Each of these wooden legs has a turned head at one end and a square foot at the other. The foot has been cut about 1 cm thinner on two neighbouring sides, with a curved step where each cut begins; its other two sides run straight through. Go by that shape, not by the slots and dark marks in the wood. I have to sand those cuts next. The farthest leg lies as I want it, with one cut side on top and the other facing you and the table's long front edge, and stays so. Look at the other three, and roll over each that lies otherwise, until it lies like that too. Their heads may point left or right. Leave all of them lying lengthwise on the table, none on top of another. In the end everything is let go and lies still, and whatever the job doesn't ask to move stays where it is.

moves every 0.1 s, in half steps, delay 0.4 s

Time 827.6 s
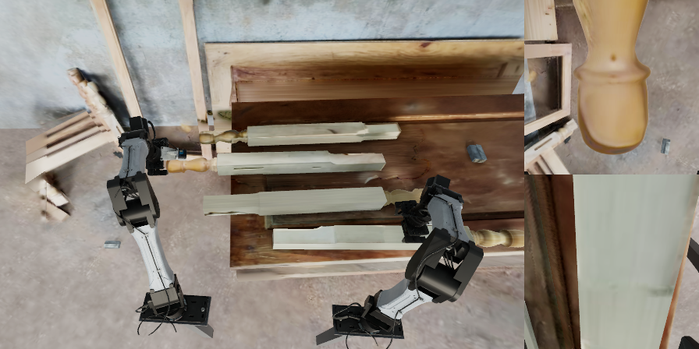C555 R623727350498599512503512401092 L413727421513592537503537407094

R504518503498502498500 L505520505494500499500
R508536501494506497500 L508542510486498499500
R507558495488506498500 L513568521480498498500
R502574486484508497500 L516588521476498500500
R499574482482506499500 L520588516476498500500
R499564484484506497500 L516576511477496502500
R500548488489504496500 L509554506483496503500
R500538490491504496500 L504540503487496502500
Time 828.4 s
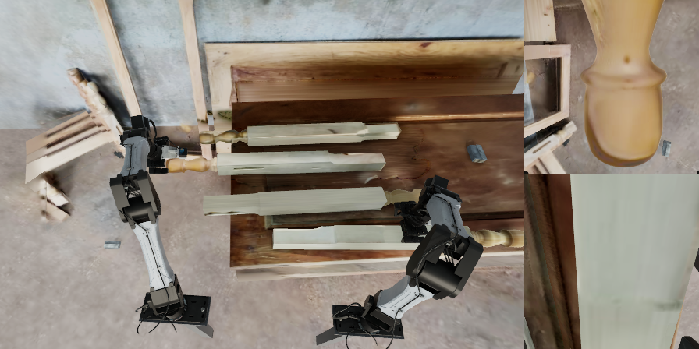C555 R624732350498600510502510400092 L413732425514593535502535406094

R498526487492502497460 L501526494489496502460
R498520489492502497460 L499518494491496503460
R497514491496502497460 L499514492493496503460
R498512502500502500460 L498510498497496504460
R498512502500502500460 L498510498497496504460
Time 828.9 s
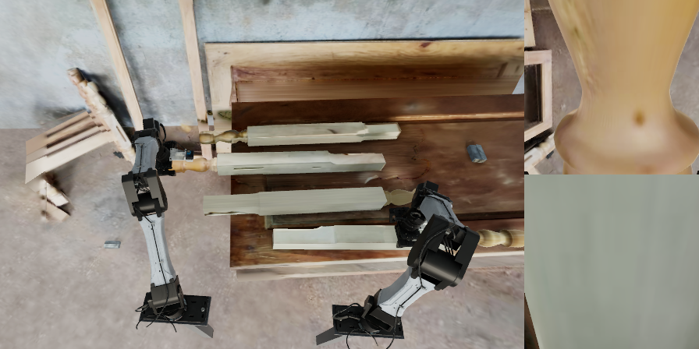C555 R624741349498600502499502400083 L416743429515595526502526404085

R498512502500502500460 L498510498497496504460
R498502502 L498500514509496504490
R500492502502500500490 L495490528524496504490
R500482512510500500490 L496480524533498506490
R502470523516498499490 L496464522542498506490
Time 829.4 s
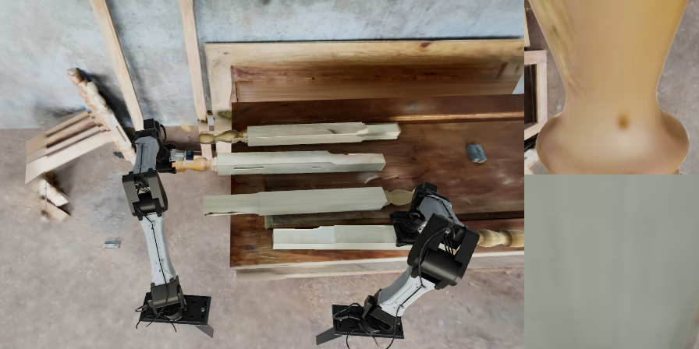C555 R624742348498600500499500400066 L416744428515596524502524403062

R501464531527498499490 L496456520548500505490
R501460537537496499490 L497452526552504503490
R502458547545494498490 L499452530557506502490
R502458557551494499490 L501452531558508502490
R500458567555492500490 L503452529559510501490
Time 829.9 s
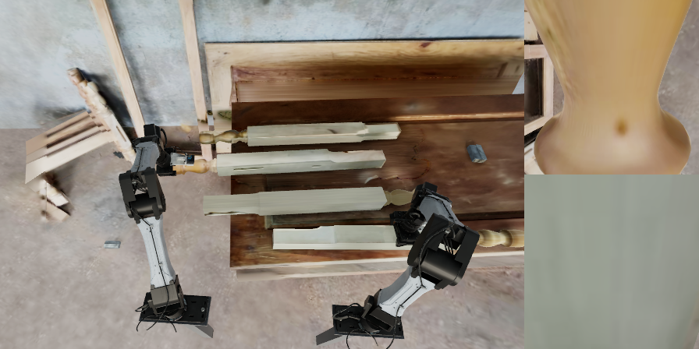C555 R624742348498600500499500400066 L415746426512594531505531405061

R500458577561490501490 L504450525559510501490
R500460587567490502490 L502450523557510500490
R501460598571488503490 L503448519557510502490
R501462606575488503490 L503448517557510502490
R500464612579488504490 L504448513557510502490
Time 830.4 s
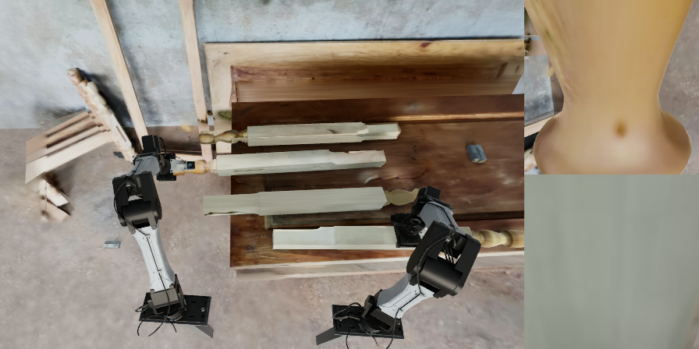C555 R623741347500600509500509400066 L416743424509585552504552415061

R501466618583488503490 L503448509555510502490
R500468622585486503490 L503450505553510501490
R500470626589486504490 L504450501553508499490
R500500500500500500490 L500500500500500500490
R500500500500500500490 L500500500500500500490
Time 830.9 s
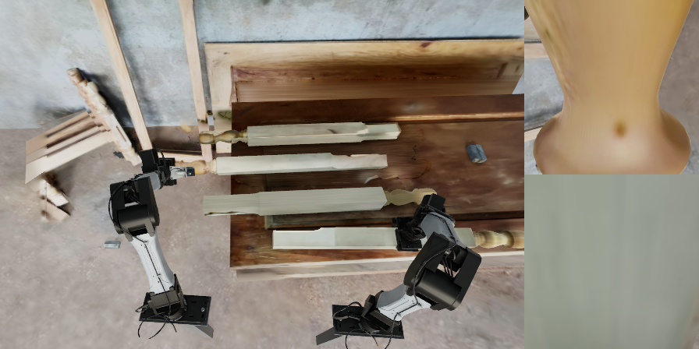C555 R623740346501598522500522402066 L416741423509568572501573431061

R504492509 L498504498
R503492505 L495502495
R506492503 L495502495
R506484503499500504490 L496488501514500501490
R505478505497500508490 L495472507526500501490
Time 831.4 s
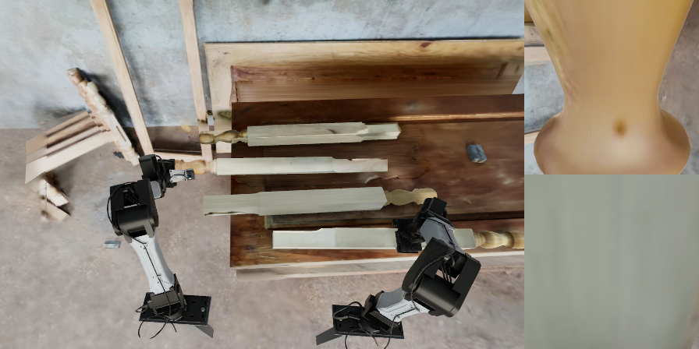C555 R623740345502597525499525403066 L416739423510559580499581441061

R503470505493500507490 L496470501536500501490
R503460505493500507490 L498468498541502499490
R504452503493500503490 L499468496545504500490
R505444505496500501490 L499466494547504498490
R505438505498502500490 L499466492549506499490
R504432509500502500490 L500466488549506499490
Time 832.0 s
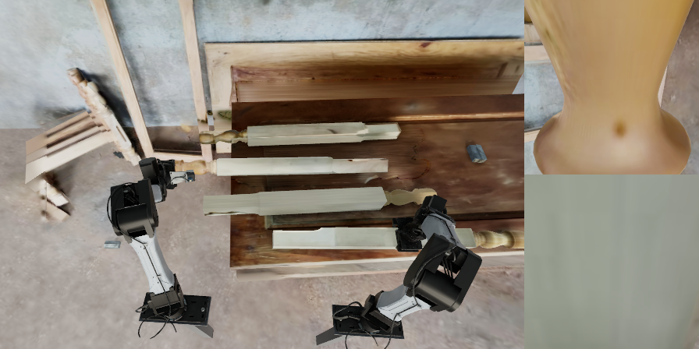C555 R623740346499598521500521402066 L416739423509553585499585447061

R507430518506502499490 L499470486545506498490
R508428526513502498490 L499474482543506498490
R509430530517500495490 L499480482537504497490
R512432533519500495490 L500484480533504496490
R512432533519498493490 L499492482525504496490
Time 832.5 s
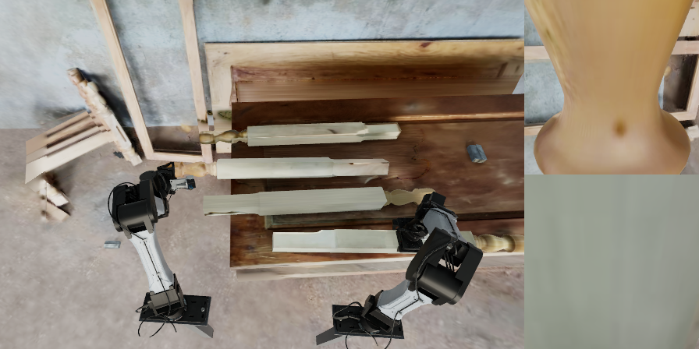C555 R623740343497599510499510400066 L416738420509532594498595468061

R512432533519498493490 L499498482519504495490
R512432533519498493490 L499498484511504494534
R512432533519498493490 L499498486507502495535
R512436533519498493490 L498498487503502494529
R511446530519498493490 L496492491
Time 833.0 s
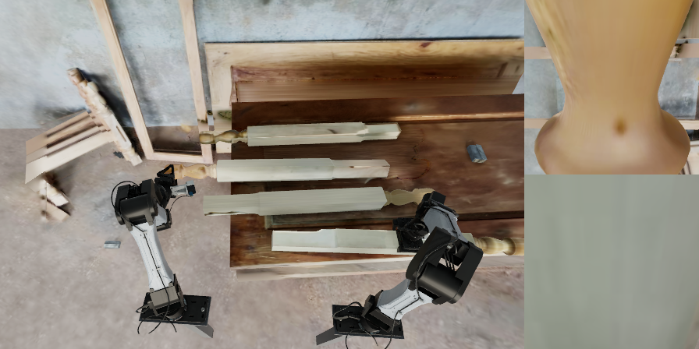C555 R622740342496600508498508400066 L416738418510515598497599486061

R508458522515498495490 L496492491
R506476513511500496490 L496492491
R503492507 L495494493
R501502516502498500490 L500516480494502501500
R501504531 L502538466486506501500
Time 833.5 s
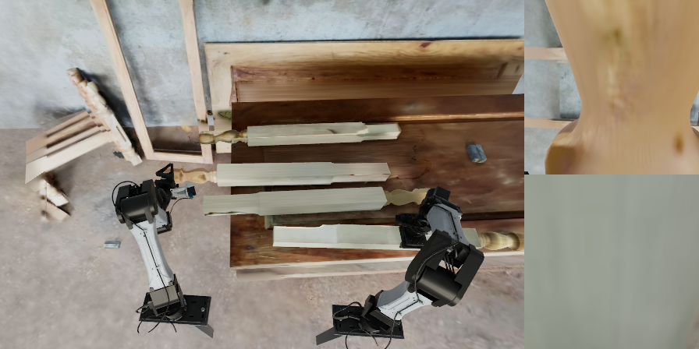C555 R623733345497599512498512401066 L417739417512513598500599487094

R501504551502496500490 L494542442474506499500
R502506567502494500490 L485534428469506501500
R505514562 L485516438473504501500
R503516560500498500490 L477500437474502499500
R504518554500500500490 L477492437474504499500
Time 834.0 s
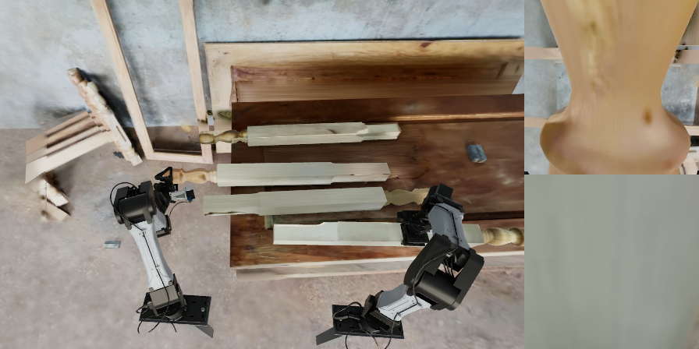C555 R623730346498599515499515401066 L416742413513515598501599484094

R505518552498500500490 L479482435476504500500
R507516540 L489482457484506501500
R506516532 L497484471487506502500
R508516526 L498488477489506502500
R508516524 L492480476493502503500
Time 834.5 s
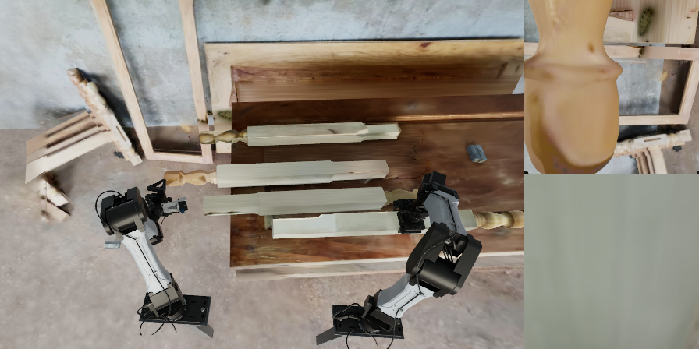C555 R622729357497599516504516401066 L411743399513530594503595469094

R508516524 L491472482
R508516522 L495476485
R507516519 L498480487
R507516519 L498480487497504504500
R507516519 L498478487
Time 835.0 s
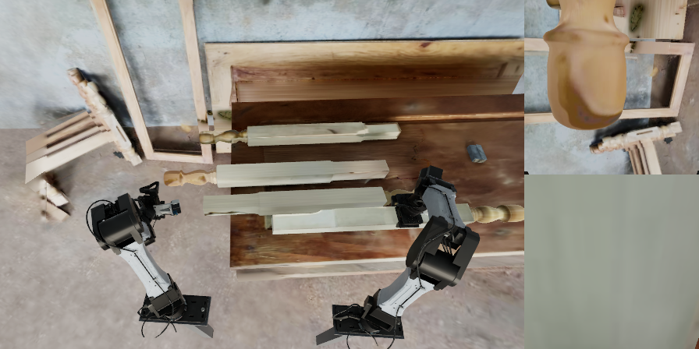C555 R622729361497599516505516401066 L407739394512535593503593464094

R507516519 L498478487499502504500
R509514518 L498480489
R509514516 L501486492
R510514514 L505488495
R508516512 L507490497
